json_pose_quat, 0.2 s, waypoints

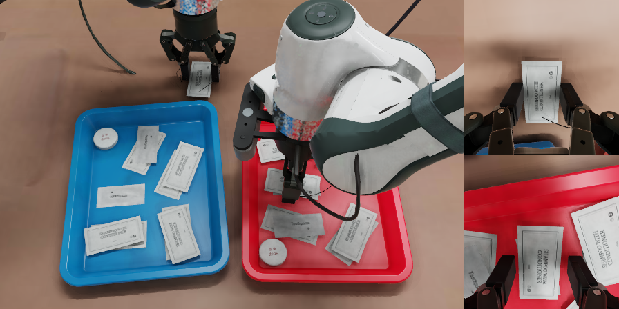R 352 -102 17, -1 -1 -100, 98 -18 -1, 57. L 597 64 15, -1 1 -100, -8 -100 -1, 46. Camera -3 -5 702, 51 1 -86, 0 -100 -1
{"right": {"position": [0.352, -0.102, 0.017], "rotation": [0.000, 0.768, 0.640, -0.005], "gripper": 0.057}, "left": {"position": [0.597, 0.064, 0.015], "rotation": [0.005, -0.999, 0.040, 0.007], "gripper": 0.046}}

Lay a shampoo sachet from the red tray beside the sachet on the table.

{"right": {"position": [0.348, -0.105, 0.014], "rotation": [0.000, 0.778, 0.628, 0.000], "gripper": 0.058}, "left": {"position": [0.601, 0.061, 0.013], "rotation": [0.003, -0.999, 0.039, 0.000], "gripper": 0.035}}
